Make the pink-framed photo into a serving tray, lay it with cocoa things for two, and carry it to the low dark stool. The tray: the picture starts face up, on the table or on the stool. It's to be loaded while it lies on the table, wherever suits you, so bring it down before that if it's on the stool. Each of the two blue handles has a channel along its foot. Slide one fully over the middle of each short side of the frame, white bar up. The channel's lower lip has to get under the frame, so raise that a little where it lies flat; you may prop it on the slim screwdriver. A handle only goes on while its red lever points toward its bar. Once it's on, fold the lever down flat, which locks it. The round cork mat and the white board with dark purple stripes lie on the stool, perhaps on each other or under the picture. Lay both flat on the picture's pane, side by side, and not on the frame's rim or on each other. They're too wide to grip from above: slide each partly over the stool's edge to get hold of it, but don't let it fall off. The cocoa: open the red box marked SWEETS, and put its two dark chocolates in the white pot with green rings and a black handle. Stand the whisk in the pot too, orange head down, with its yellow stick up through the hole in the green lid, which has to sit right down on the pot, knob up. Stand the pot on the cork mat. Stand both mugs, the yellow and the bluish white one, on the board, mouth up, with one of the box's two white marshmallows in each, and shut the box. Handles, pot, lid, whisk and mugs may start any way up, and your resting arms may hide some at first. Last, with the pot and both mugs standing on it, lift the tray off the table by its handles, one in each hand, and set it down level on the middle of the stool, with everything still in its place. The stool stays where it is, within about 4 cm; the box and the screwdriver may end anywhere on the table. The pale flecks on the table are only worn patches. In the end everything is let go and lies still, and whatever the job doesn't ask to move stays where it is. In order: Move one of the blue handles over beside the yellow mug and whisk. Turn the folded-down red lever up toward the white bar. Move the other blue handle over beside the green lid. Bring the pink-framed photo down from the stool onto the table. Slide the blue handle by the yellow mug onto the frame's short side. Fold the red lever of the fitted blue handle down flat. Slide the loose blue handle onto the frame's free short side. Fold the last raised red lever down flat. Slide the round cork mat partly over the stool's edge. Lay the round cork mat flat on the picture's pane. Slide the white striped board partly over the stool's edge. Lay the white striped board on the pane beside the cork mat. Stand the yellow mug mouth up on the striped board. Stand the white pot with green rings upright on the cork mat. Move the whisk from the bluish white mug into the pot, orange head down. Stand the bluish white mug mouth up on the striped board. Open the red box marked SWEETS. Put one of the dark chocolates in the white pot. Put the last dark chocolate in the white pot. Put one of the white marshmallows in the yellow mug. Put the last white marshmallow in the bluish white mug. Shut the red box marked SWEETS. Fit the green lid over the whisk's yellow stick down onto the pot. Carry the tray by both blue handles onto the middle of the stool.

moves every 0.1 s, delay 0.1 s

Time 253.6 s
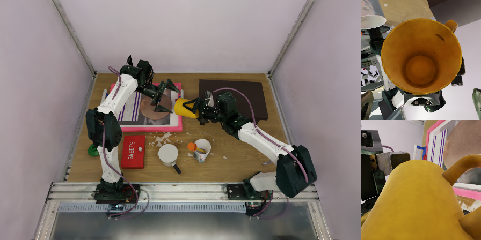C560 R509681366415525547533594511078 L499679372590537479533471590089

L504503501500499502500
L508504501500499503500
L516507500500500503500
L525509496500501503500
L529511494500502503500
L529514494
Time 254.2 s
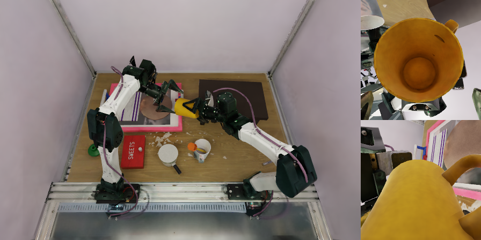C560 R509681366415525547533594511078 L504679371589539477535470589089

L524516495
L521517496498499502500
L518515495
L516512494
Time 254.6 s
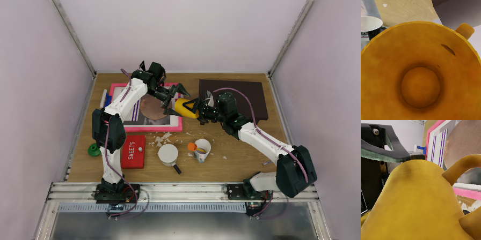C560 R509681366415525547533594511078 L511684370589539475537472589089

L512511494500499501500
L508506494
L504499496
L502498496
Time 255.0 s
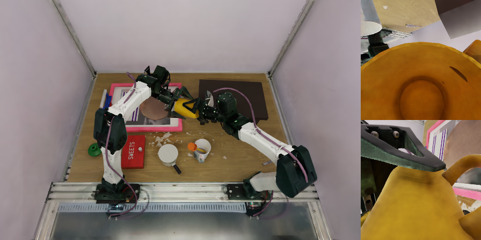C560 R509681366415525547533594511078 L514688369588540475537474589089

L501496495
L501496495
L501496494
L500496494
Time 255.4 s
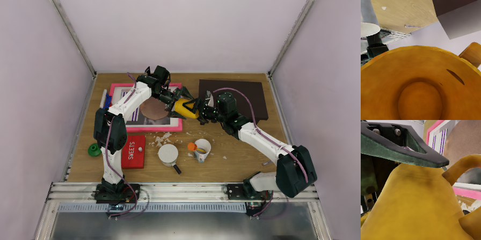C560 R509681365415525547533594511078 L514688369588540475537474589089

L500495494
L500493496
L500494498
L500498500
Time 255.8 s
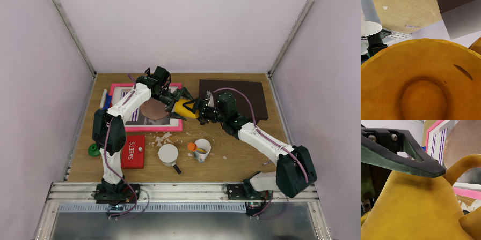C560 R509681365415525547534594511078 L514687368588540476537473589089

L500502501
L500504501
L500503501
L500503501
L500503501
L500503501
L500503501
L500503501
L500503500
L500503501498500501460
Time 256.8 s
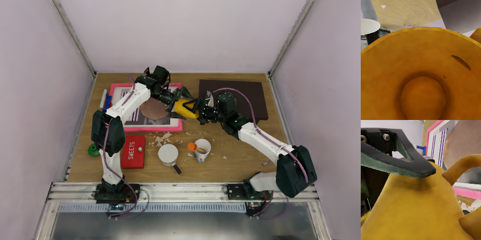C560 R509681365415525547534594511078 L514686368589540477536472589089

L500503501498500501460
L500503500498500501460
L500502501499500501460
L500502501499500501460
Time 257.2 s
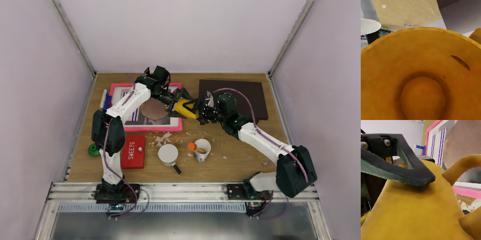C560 R509682365416525547534594510078 L514686367589540476536473589078

hold
R500498501
hold
hold
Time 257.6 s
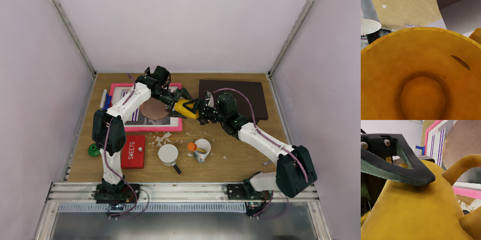C560 R509682365416526548534594509078 L514686368588540476537473589078

hold
hold
hold
R500498501
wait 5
R500498501501500500514
R500498501501500500512
R500499501501500500511
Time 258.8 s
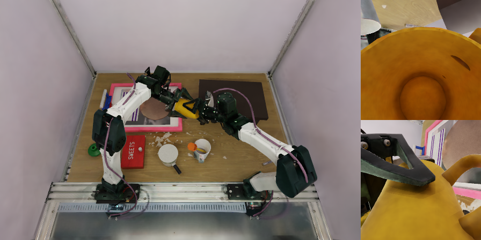C560 R509682366416525548534594510083 L514687368588541476537474589078

L501496499
L502494499501501497490
L502494499501501497490
L502494499501501497490
R503498497498499500500 L501494499502501497490
R507499493498498500500 L501494499501501497490
R517495487497498500500 L501494499501501497490
R526492481497498500500 L501495499501501497490
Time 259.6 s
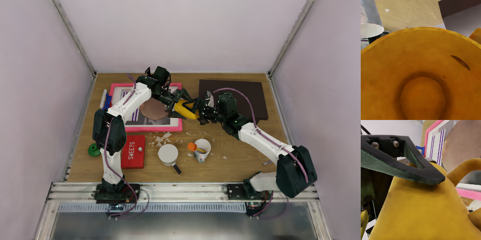C560 R510681365416525548534593511089 L514688368587542476537475590078

R532490478 L501496500
R533492477499498500500
R526501480498498498500 L489508500508505504490
R519510483497498496500 L478517499515510507490
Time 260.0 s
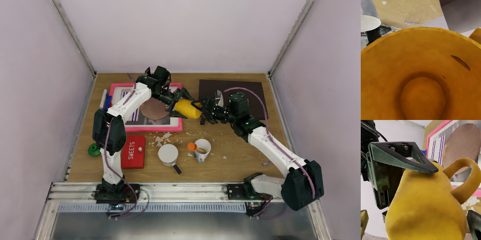C560 R519675362417523551534593512089 L515686367589538474537473589078

R510523480495497488500 L463520511526516508490
R505537477492498480500 L453522523533521507490
R497539463494496469487 L443524535539525507490
R491532451498495461487 L437525536542528508490
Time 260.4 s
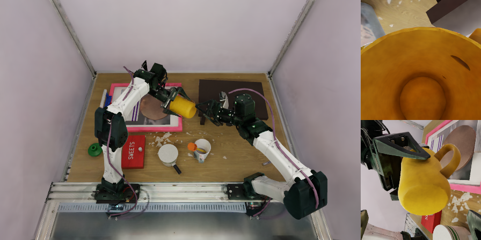C560 R522675358418528550540590515087 L507689373584549476549455575078

R485521439504491455482 L437523532544531509490
R488519435507491451490 L438522530545533509490
R490524436508492448484 L439521531546533509490
R491529439510493446489 L438521534547533509490
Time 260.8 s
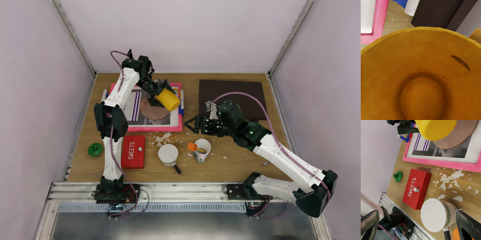C560 R512673338423548541562572531066 L489693389574565484566433536078

R486541444511494449485 L438522536547533510490
R483548447513493453491 L439521539548533510490
R491564461512497461492 L440520542548533510490
R498571473511499468500 L441520544549533510490
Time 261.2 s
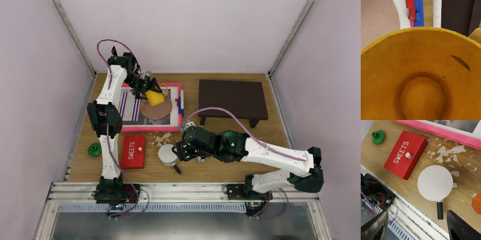C560 R499680315439571535576540552049 L470696400566575496574434487078

R507574489508503476500 L441522545549533510490
R511576497507504481500 L442524544549533510490
R511575499505504484500 L442525543548532510490
R510572497505503487500 L443524543548532510490
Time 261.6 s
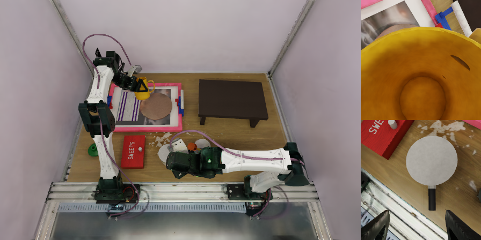C560 R498699309453580538580520556047 L453699412560578515570457443078

R510558498504502489500 L445525543545528510490
R511547499504502490500 L447528542541525508490
R510529502503502492500 L466536528528519504490
R510520503503503493500 L483541516517514501490
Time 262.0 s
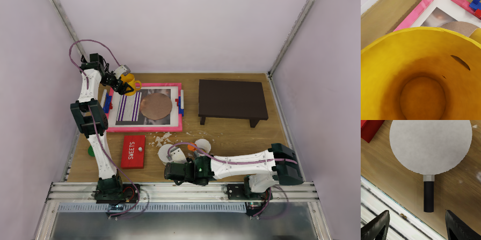C560 R498713307458582539581514557047 L434704423556576533557493419078

R513517503503503493500 L499535505508510499490
R515517503503503492500 L508526501504507497490
R516517503503502491500 L509515502503505496490
R517517502503502491500 L509510501502504496490
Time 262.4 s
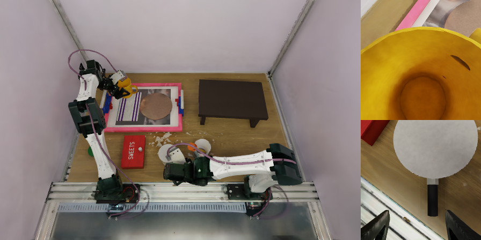C560 R497714307457581540581515557047 L429713425556575535552501415078

R516516502502502491500 L508506501502504496490
R513511501502502493500 L508506500501504496490
R509506501501501495500 L508506499500503496490
R506502501 L508506498500503496490
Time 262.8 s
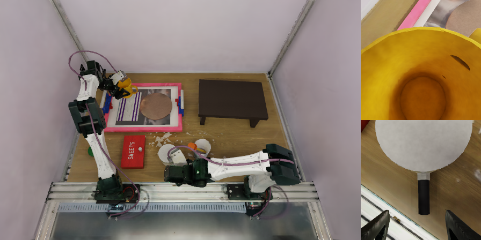C560 R500717308463583542582509556047 L429714426557574536551503414078

R504501500 L507507498500503496490
L506507498499502497490
L504505499
L503502500
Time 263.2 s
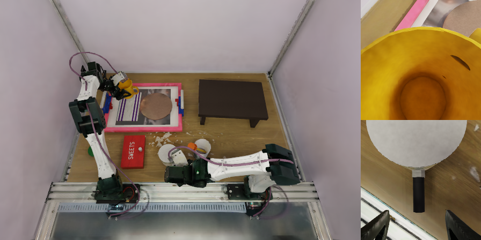C560 R501718308465583543583507556047 L431715425560572535550501413078

hold
hold
hold
L499499500
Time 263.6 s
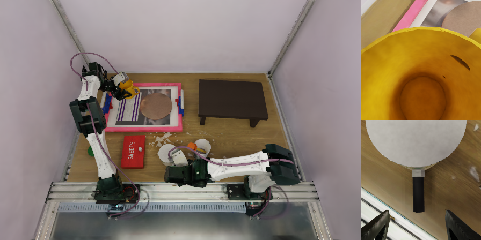C560 R501718308465583543583506556047 L432715425561572534549501413078

L499498500
L499498500
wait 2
L499499500
hold
R494501502500500502500 L498500501
R490504503500499504500 L498501502501500501490
R487514507500499503500 L498505502
R486523510 L498509503
R487529514 L498514502
R487531515 L499519501
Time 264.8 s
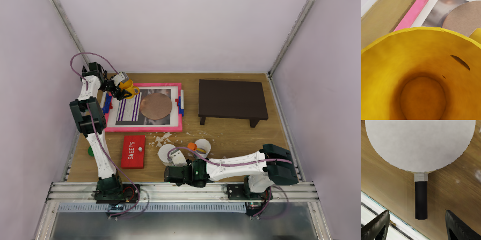C560 R500721309464583543583507556047 L432716426560572535549501413078

R488526512499499501500 L499521500
R487521509 L499520500
R488516506499499501500 L498516501
R491513504 L498513502500499500490
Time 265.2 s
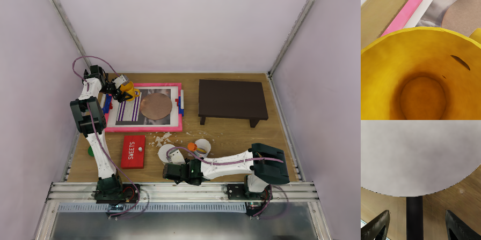C560 R499729313465583544583506555047 L432720425561572535549501413078

R493509503 L498509502
R494505502 L498507502
R495504502 L499508501
R496504501 L499507500
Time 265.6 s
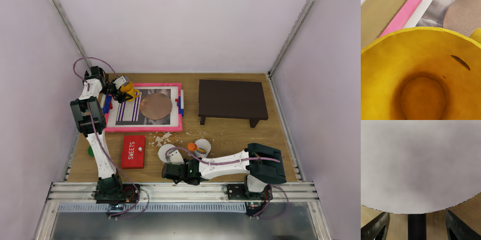C560 R498731313465583544583506556047 L432721425560571536549502413078

R496505501 L499507500
R497505501 L499507499
R497504501498500500460 L499506499498500500514
R498503500498500500460 L499503500499500500512
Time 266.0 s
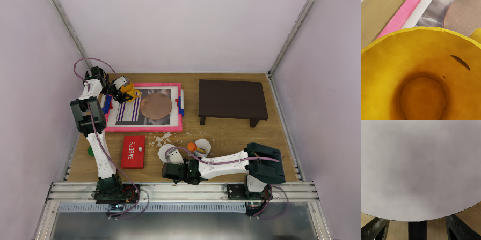C560 R497731314464583543583506556040 L432722425560571535549501413078

R498501499499499500467 L499501500499500500512
R499500499499499500485
R499500499500499500485 L499498500
R499500499500500500485 L499497500
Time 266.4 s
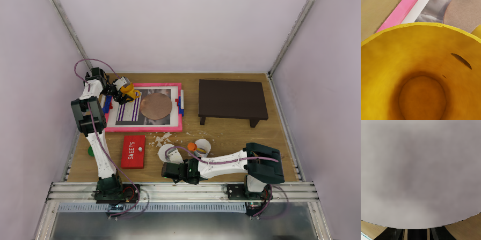C560 R497732314464583543583507556016 L432724425561572534549500413089

L499497500
L499496501
L499497501
L499498501
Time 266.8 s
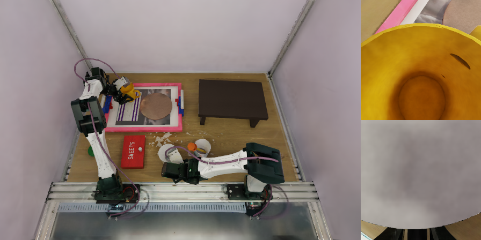C560 R497732314464583543583507556016 L432723425561572534549500413089

hold
hold
hold
hold
